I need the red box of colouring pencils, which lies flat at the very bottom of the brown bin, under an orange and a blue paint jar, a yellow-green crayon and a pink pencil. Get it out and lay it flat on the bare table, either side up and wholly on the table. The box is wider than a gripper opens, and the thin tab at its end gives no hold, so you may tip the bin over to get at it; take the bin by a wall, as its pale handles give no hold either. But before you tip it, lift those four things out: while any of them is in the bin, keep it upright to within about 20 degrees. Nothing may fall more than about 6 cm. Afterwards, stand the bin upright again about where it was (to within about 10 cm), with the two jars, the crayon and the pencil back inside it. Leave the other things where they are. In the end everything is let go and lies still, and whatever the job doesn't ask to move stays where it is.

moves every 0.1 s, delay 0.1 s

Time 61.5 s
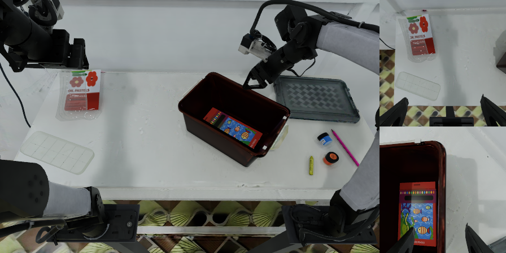C554 R547628381451585520558514580061 L431584353500588547600501498092

R498537491496500498500
R499532490496501498500
R501525490496501498500
R502522491496501498500
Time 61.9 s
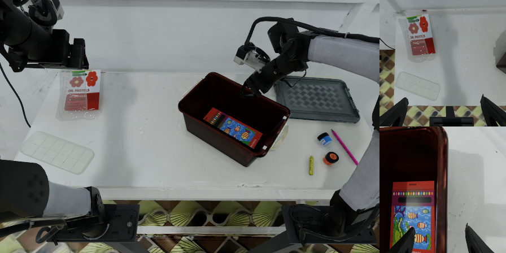C554 R545634381451585520558515580061 L431584353500588547600501498092

R504518491496501498500
R504516491496501498500
R504514492496501498500
R504513492496501498500
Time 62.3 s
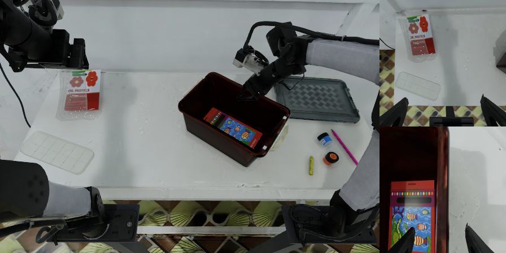C554 R545635381451585520558515580061 L431584353500588547600501498092

R504512492496500498460
R504512492496500498460
R504510494497500498460
R503507496498500498478
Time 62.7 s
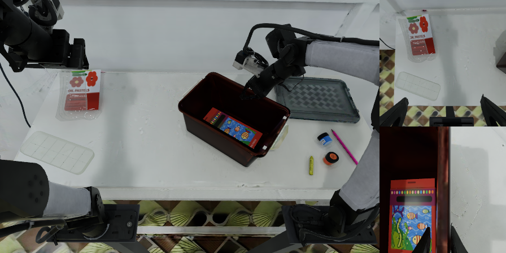C554 R545638379451586518558516580005 L431584353500588547600501498092

R502504498499500499495
R502503498
R502503498
R502503498
R502503498
R502503498
R502503498
R502503498
R502503498
R501503498
R501503498
R501503498
R505481497508502494498
R509459496516505489498
